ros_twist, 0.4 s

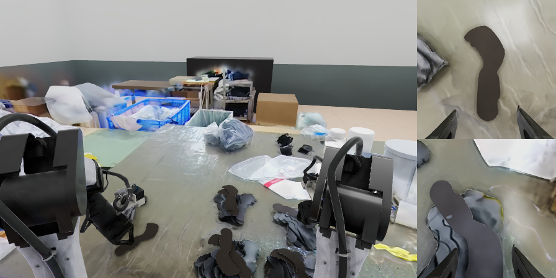R 519 -246 43, 59 24 -77, 40 -92 2, 59. L 300 278 54, 37 -18 -91, -46 -89 -1, 67. Camera -170 -83 560, 90 22 -37, 23 -97 0

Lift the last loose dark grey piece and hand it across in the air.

right_twist: {linear: {x: -0.002, y: 0.001, z: -0.001}, angular: {x: 0.00, y: 0.01, z: -0.01}}
right_gripper: {position: 0.060}
left_twist: {linear: {x: -0.002, y: 0.000, z: -0.001}, angular: {x: 0.00, y: 0.00, z: 0.00}}
left_gripper: {position: 0.067}
